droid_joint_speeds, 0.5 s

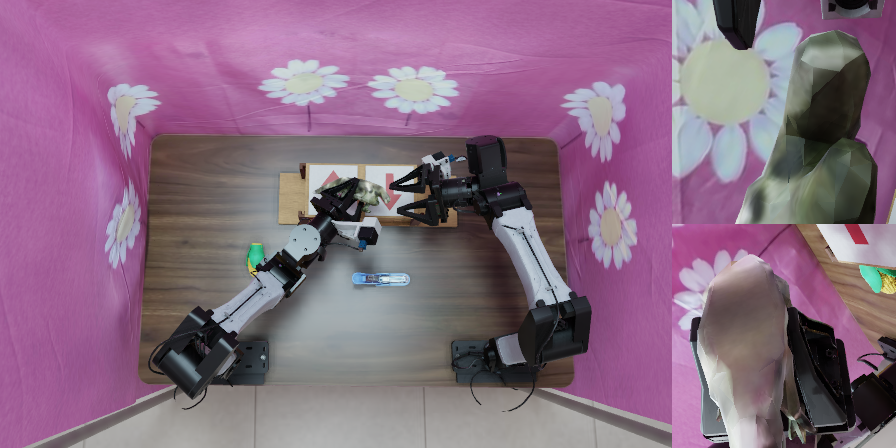R joints 13 96 74 -38 -67 67, 323 -72 228, -2 94 -33, -57 -28 -77, 66. L joints -41 89 38 43 -1 56, 347 11 204, 76 -64 -12, -43 -35 -83, 42. Camera 82 57 1314, 17 0 -99, 0 -100 0

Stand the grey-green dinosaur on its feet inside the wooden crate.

[0.09, 0.01, -0.06, 0.22, 0.06, 0.16, 0.31, 0.00, 0.00, 0.00, 0.00, 0.00, 0.00, 1.00]
